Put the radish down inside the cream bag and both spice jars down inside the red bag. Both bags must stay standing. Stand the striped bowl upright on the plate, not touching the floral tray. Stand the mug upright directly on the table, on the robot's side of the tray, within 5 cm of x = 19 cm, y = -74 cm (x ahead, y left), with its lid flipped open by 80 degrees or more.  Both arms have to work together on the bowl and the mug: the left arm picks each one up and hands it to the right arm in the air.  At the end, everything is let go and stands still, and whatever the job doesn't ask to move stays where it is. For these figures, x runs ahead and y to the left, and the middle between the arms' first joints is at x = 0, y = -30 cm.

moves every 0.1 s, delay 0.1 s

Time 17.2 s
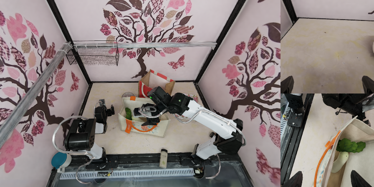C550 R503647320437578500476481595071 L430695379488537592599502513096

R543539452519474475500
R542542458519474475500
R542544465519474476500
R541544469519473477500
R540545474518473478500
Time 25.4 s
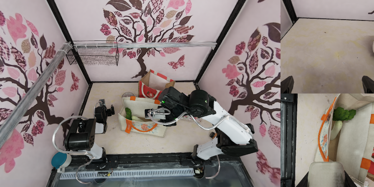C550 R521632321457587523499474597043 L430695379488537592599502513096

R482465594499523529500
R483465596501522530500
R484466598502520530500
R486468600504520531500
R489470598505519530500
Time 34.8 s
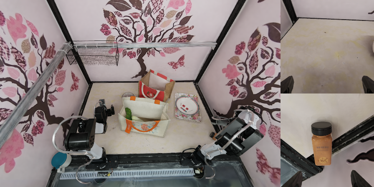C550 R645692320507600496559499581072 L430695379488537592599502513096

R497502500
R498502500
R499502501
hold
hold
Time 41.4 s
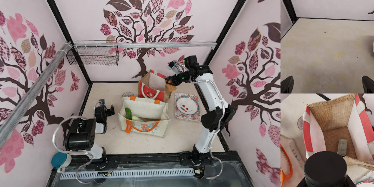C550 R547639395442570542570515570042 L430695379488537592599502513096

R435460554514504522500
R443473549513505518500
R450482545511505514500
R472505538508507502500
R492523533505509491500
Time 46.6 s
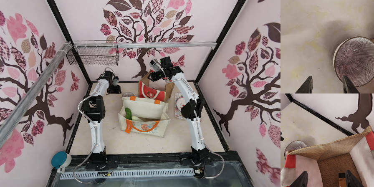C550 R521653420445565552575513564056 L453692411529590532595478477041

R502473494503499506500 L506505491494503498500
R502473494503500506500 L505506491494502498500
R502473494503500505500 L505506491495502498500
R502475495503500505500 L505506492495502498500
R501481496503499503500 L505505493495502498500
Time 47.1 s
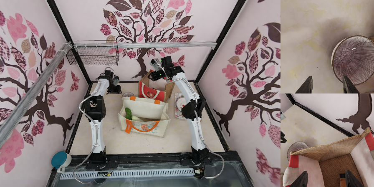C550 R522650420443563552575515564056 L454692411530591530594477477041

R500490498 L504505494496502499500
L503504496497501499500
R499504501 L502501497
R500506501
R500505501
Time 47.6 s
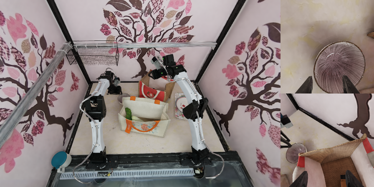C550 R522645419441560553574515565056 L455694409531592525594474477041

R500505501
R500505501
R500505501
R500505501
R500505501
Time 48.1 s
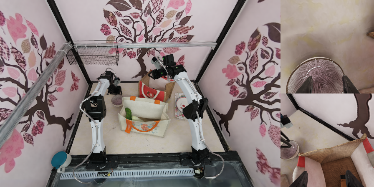C550 R522645419441560553574515565056 L455694409531592525594474477041

R500505501
R500505501 L494501500502501500500
R500505501 L489502499503503500500
R500505501 L476505494503503500500
R500505501 L463507490503503500500
R500504501 L462502490503501501500
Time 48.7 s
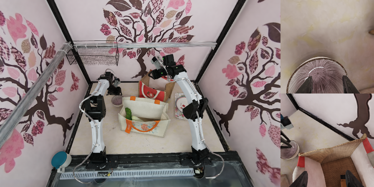C550 R522645419441560553574515565056 L453697408532592524593474474041

R500504501 L461498493506500501500
R500504501 L466495495507500501500
R500504501 L473494495507500500500
R500504501 L485500500506500500500
R500504501 L494504504505499500500
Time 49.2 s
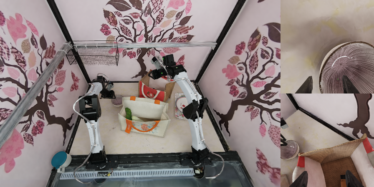C550 R522645419441560553574515565056 L439703404532592523594474476041

L502505506505499500500
L502503505504499500500
L504506503
L505507501
L504510500
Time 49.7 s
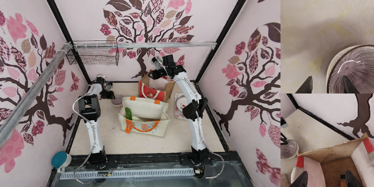C550 R522646419441561553574515565056 L438705406531591527594475475041

L504511499499499499500
L502510499
L502511498
L503513497497499499500
L503511496497499499494
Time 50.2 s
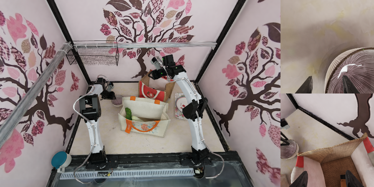C550 R522646419441561553574515565056 L439707406531591527594475474041

L503510496497499499494
L501506497498498499488
L500503497499498500488
L500503497499498500488
L500503497499498500488
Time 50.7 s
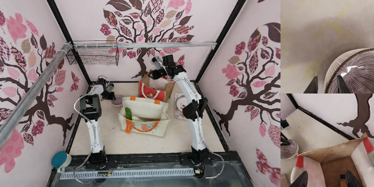C550 R522646419441561553574515565056 L440709406532591526593475475024

L500503497499499500488
L500502498499499500491
L500500499500500500493
L500500500500500500495
L500500500500500500495
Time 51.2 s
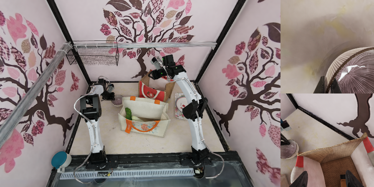C550 R522646419441561553574515565056 L440710405532591525594474476007

L500500500500500500495
L500500500500500500495
L500500500500500500504
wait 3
R502498495498502499500 L500495496498500500500
R503498491497504499500 L500490492496499500500
R505492481495507498500 L501473491496498501500
R506485472495508497500 L502457490495496501500
R504469462497509498494 L514435492499493504500
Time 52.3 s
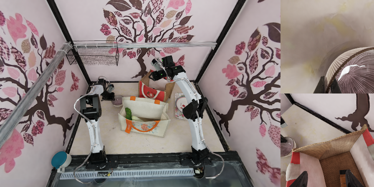C550 R523650418445566551577516562056 L440710404531592522594473478007

R503458455499509499494 L525417497504490506500
R504456454500509499488 L535405495509490506500
R506461456499510499489 L539400494511490506500
R507469458498510499493 L537403493513489504500
R508477458496511499500 L534409493514488504500
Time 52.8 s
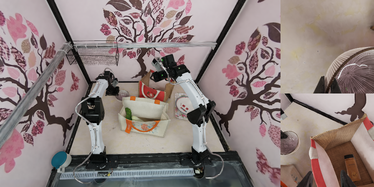C550 R524639403452569554582514555042 L454686402523593527597480483007

R508479457496510499500 L534414491515489502500
R509476457498510499500 L535414491517490501500
R510474456499510499500 L539414488519492500500
R510474456500511500500 L541413484521494499500
R511474456500511500500 L542417474522497498500
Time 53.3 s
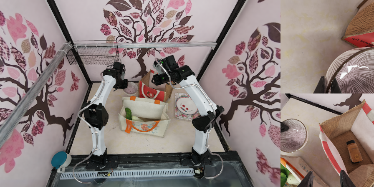C550 R524633388459573555587513547041 L473661399519589542598486487007

R511477457500511501500 L542421468522499498500
R511478459500510501500 L541429460521502497500
R512480459500509501500 L540439456519504497500
R510481464501508501500 L532452459516504497500
R509483468501507501500 L527460466515504497500
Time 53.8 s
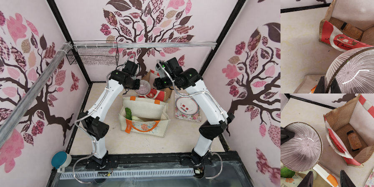C550 R526626372464573558590512541041 L495641382525580554596487475007

R508486476501505502500 L517467478513502497500
R506489483501504502500 L508470488512500496500
R506492489501503502500 L501471499511498495500
R505493493502503502500 L497472504511497495500
R505493494502502502500 L497471507511497495500
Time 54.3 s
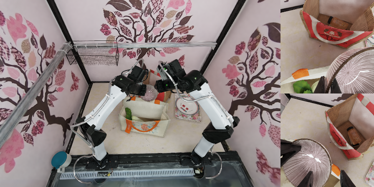C550 R526623366465573559591512539041 L503639371528579554594489467007

R504491495502502502500 L497471506511497495500
R503489495503502503500 L497470506511497495500
R503488495503502503500 L497470506511497495500
R503489496502502503500 L497473505510498495500
R502492498 L499479504507498496500
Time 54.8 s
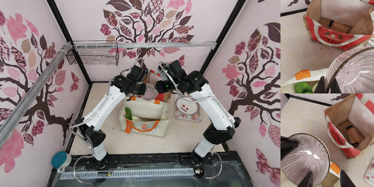C550 R527623365466573559592512538041 L502636372528576559594490469007

R500497500 L500488503504499497500
L501496503
L501500502
hold
hold
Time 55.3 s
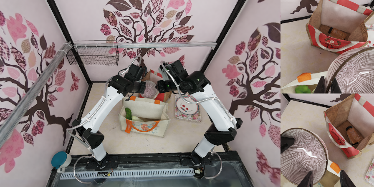C550 R528622364466572560592513536041 L501631372530572563594488469007

hold
hold
L501502501
L501502501
L501502501
L501502501
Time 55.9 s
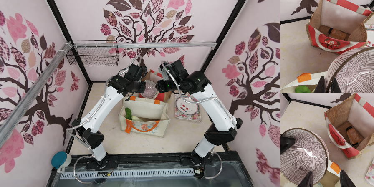C550 R528621364465572561592514537041 L502631372530572563594488469007

L501503501
L501504501
L501504501
L501504500
L500502500
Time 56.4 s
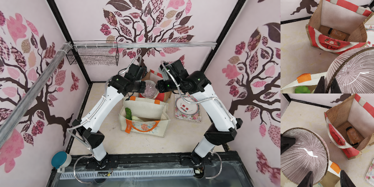C550 R528621364465572561592514537041 L502631373530572563594488469007

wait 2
R497502505501499500500
R494502509502499501500
R491508514
R490513516
R491518517
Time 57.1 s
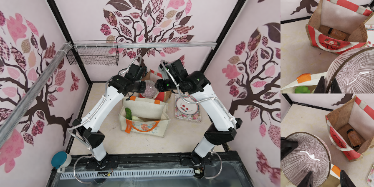C550 R526621366464570562592515537041 L502631373530572563594488469007

R494516513
R495514511
R498512509
R498512509
R499513508
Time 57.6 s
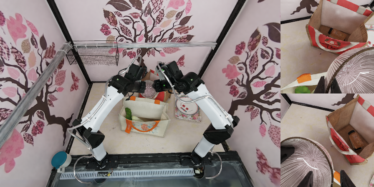C550 R524625369464570562592514537041 L502631373530572563594488469007

R499511507
R500511505498499499500
R501510504
R501510504498499498494
R501510503498499498494
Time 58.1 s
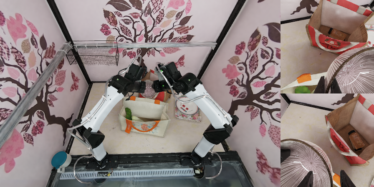C550 R523627371465570562592514537040 L502631373530572563594488469007

R501509503498499498488
R501508502498499499488
R501507502498499499488
R501507502499499499488
R501507502499499499488
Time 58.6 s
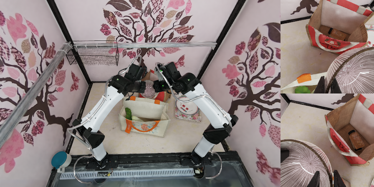C550 R523628371465571561592514537020 L502631373530572563594488469007

R500506501499499499490
R500502500500499500492
R500500500500500500495
R500500500500500500495
R500500499500499499495
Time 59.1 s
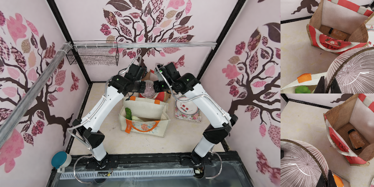C550 R523630372465571561592514536005 L501631373529572563595488470007

R500500499500499499495
R500500499500499499504
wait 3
L501501499500501500529
L501500499500501500529
L500501500500500501518
R499493502502502503500
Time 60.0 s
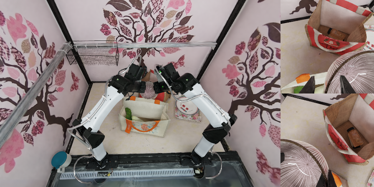C550 R524632371467574559592510538005 L502631373531572563594487469034

R499490502502502505500 L498501500
R498490502502502505500 L498501500
R498490502502502504500 L494499492498499502500
R498490502503502504500 L489498485496499503500
R499493499501500503500 L482487473494496500500
R499497496500499502500 L475477463493493497500
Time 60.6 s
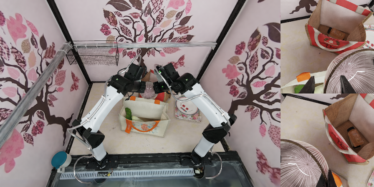C550 R524632371467574559592511538005 L501630372530573562594487469035

R521504495493498499500 L461482461489484488500
R542510494487498497500 L449493462485476481500
R567514497483501495500 L439511464481471479500
R579515496482501494500 L438523467478469479500
R580516494484501496500 L444530468477469479506
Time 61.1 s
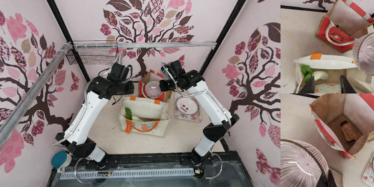C550 R537635375470580553594515531005 L483623360528573562595469494035

R576518493485499497500 L448532468478470478506
R572524495486500498500 L450532466479469478516
R569533498486500499500 L451531464481469478513
R564545502486500500500 L454530463482469478507
R560553507487500501500 L455532463483469479500
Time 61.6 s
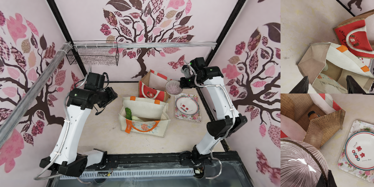C550 R572641381479586546597515516005 L458632350522578558577449540053

R553561513488499502500 L458533463484469479500
R549567519490499503500 L461534464484469479500
R545572520491498505500 L464534464485469479500
R544573519492498505500 L467534464487469479500
R541570516494498506500 L470535464488469479500
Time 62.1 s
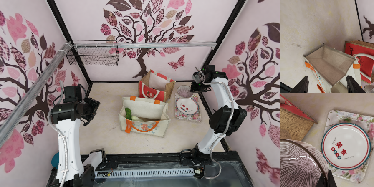C550 R599663389482591538598517504005 L436642338512582557537443574053

R538568513495498507500 L472534463489469479500
R533564509496497507500 L474533464490469479500
R529560507497497507500 L475534465491469479500
R518559503497497507500 L478534465492469480500
R509558499497497507500 L479533465494469480500
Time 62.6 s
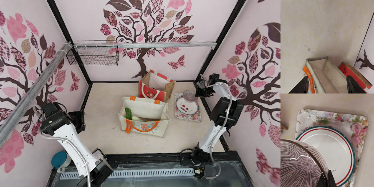C550 R618686396482591537598520498005 L417653324501585553485448584053

R497554493495496507500 L480532464495469480500
R490550489494496507500 L480532464497468480500
R487539487494496507500 L480533463498469479500
R486531485494496507500 L480533463499468479500
R486524485494496506500 L480533462501468479500
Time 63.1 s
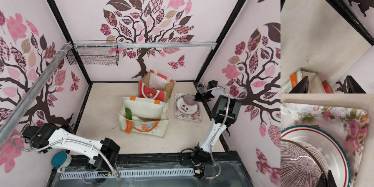C550 R622701397481591536598521497005 L403663307491588547438458566053

R485521485493496507500 L481532461502467480500
R485519484492496507500 L480532459504466481500
R486518484492496507500 L481531458505465481500
R486517483492496507500 L482532456507463481500
R486516484493496507500 L482532455508462481500
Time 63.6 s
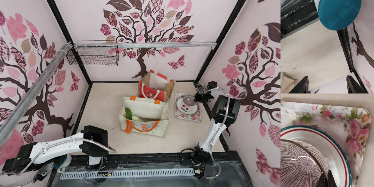C550 R622703397481591537598521497005 L391675288488590542407474528053

R486515484493496507500 L485531456509463482500
R487515484493496506500 L486531458510464482500
R489512486493497505500 L491526465510468484500
R493506490495499503500 L494522471510473486500
R496503493497499501500 L498513482508481490500
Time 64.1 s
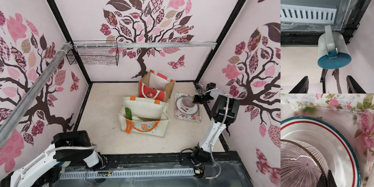C550 R620706394476591532597526499005 L383687267484589542402491482053

R498502496 L501507491507487492500
R499502497 L504503501507492494500
R499502497 L506501506506495494500
R499502497 L506500508506496494500
R499502497 L507500509507497494500
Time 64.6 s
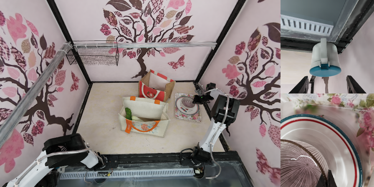C550 R619706394475591532596527500005 L381690262481589541405494470053

R499502497 L507500509506497494500
R499502497 L507500509507497495500
R499502497 L508500509506498495500
R499502497 L507500508505499496500
R500502497 L506500506503499497500
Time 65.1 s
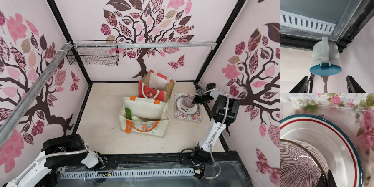C550 R619706394475591532596527500005 L381690263483588544405497468053

R499502498 L504500503502499498500
R499502498 L503501502
R500502498 L502501501
R500502498
R500502498
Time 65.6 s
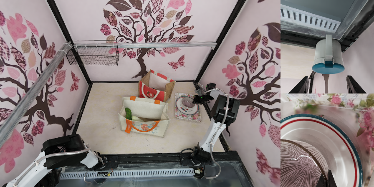C550 R619706394475591532596527500005 L382690264484588546406500467053

R499502498499501500530
R500501498499501500530
R502499501500501499519
R507493510504501498500
R508492513506501497500
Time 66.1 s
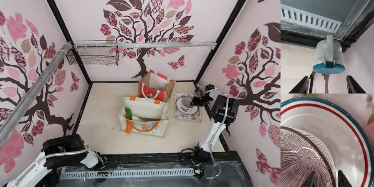C550 R617708390473593525596529499034 L383690264484587546406501467053

R508492513506501498500
R507488507504501499500 L496504499502502504500
R506484500501500500500 L492507499505504508500
R506475492 L489521497510503510500
R507468485 L487533496514503512500
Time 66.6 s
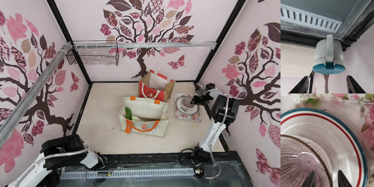C550 R618706392474592529596527499034 L383691264483586549406500467053

R506470485 L488530496511503510500
R505467487 L487526502506502509500
R504466492503498499500 L486519506501502507500
R504468494503498499500 L488520509500500505500
R503473494503499499500 L489515507
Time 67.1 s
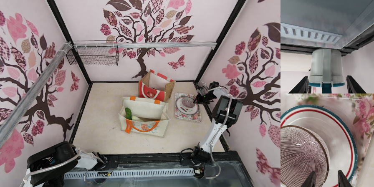C550 R621699389474593527596528498034 L381702264478578559406499466053

R503477495503499499500 L491513507500500502500
R502480496503499500500 L492511506500500501500
R503481498504499499500 L494511508
R503481499504499499500 L495510508
R502482499504499499500 L495508507501500500500
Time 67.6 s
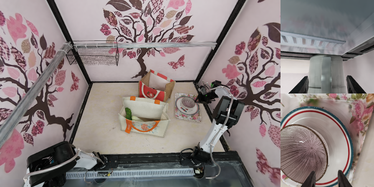C550 R622696388474593527596528497034 L380707268478578559406498466053

R502482499504499499500 L496507507502501500500
R501483499504499499500 L498506508502502499500
R501483499504499499500 L499506508
R501483499504499499500 L499504506501501499493
R501483499504499499500 L498503504501501500493
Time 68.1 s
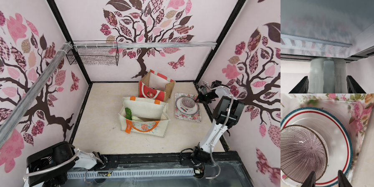C550 R622695389474593528596527497034 L380709270479577560406500467051

R501485499504499499500 L498502502501501500486
R500491500 L498502502501501500486
R499498500 L498502502501501500486
R498502500 L497502502501501500486
R498503500 L497501502501501501486
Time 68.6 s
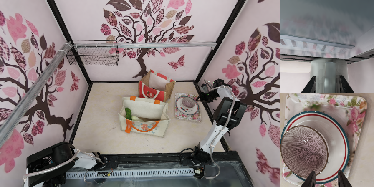C550 R623691388476592531597525499034 L380709270480577560405501467028

R498503500 L497500501500500501486
R499503500 L498499500500500501488
R499503500 L499499500500500501491
R499503500 L499499500500500501491
R500503500 L499499500500500501495
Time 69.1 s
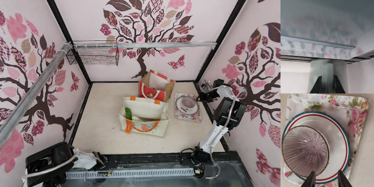C550 R623691388475592531597526500034 L380710271480577561405501468014

R500503499 L499499500500500501495
R500503499 L499499500500500501495
R500503499
R500503499
R500503499
R500503499
R500503499
R500503499
R500503499
R500503499
R500503499
R499503499
R499503499
R499503499
R494498498500497500500 L504492503501500498490
R488492497502495500500 L509484505502500496490
